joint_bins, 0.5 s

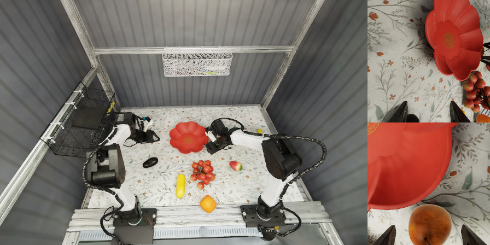R joints 27 105 65 -30 -1 -2, 352 -117 41, 29 18 -94, 50 -87 -1, 76. L joints 5 99 71 -48 39 10, 366 229 126, 24 -61 -75, -27 -79 55, 47. Camera -131 68 860, 65 -1 -76, -3 -100 -1

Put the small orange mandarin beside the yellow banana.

128 135 126 137 129 129 171 128 128 128 128 128 128 124
